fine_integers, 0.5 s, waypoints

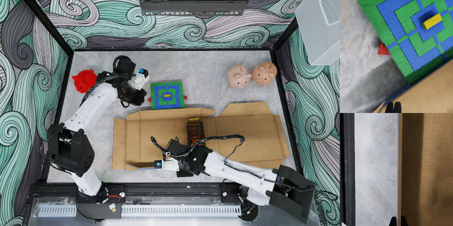R 111 -19 58, -4 27 -96, 100 6 -3, 3. L 387 135 121, 14 -29 -95, -43 -88 21, 0. Camera 39 10 893, 35 0 -94, 0 -100 0
11141,-1861,5802,-20003,-21092,-2496,264,38705,13545,12136,27995,-6093,2918,0

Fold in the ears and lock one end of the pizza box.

11600,-1933,5906,-20137,-21110,-2707,0,36897,19139,10626,31361,-36,-65,30
